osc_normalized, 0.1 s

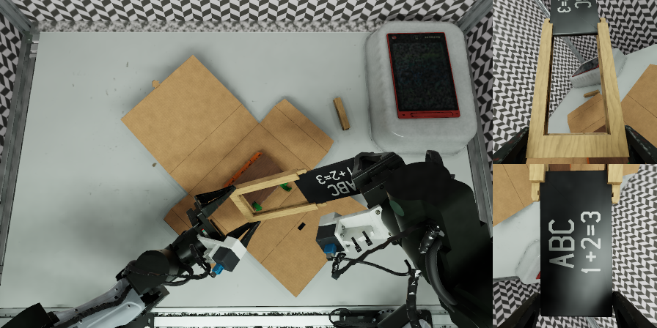R 266 -186 334, 64 7 -76, 61 55 57, 68. L 242 8 183, 61 -79 7, -61 -52 -60, 84. Camera 155 7 851, 25 -1 -97, -1 -100 1

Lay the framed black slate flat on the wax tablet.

[-0.006, 0.006, -0.010, 0.006, 0.000, -0.001, -0.44, -0.004, -0.001, 0.003, 0.000, 0.000, 0.000, -0.50]
